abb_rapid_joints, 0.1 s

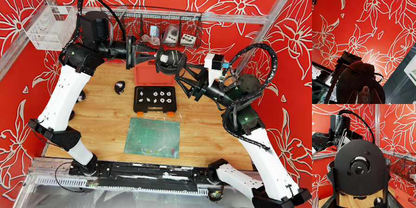R joints 27 56 70 -4 -37 9, 223 -82 501, 44 89 14, 90 -44 -5, 59. L joints -26 93 123 -43 59 -104, 272 12 530, 8 -99 -12, 43 -8 90, 16. Camera -153 -9 897, 54 1 -84, 6 -100 2
T_ROB_R: MoveAbsJ [26.8,55.6,69.5,-3.6,-37.1,8.9], vmax, fine, tool0;
T_ROB_R: g_MoveTo 58.7;
T_ROB_L: MoveAbsJ [-26.4,93.2,123.2,-42.8,58.6,-104.3], vmax, fine, tool0;
T_ROB_L: g_MoveTo 16.5;

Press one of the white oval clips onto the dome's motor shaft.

T_ROB_R: MoveAbsJ [26.8,55.6,69.4,-3.6,-37.0,8.8], vmax, fine, tool0;
T_ROB_R: g_MoveTo 47.4;
T_ROB_L: MoveAbsJ [-27.5,92.4,122.7,-41.6,56.7,-105.3], vmax, fine, tool0;
T_ROB_L: g_MoveTo 11.3;
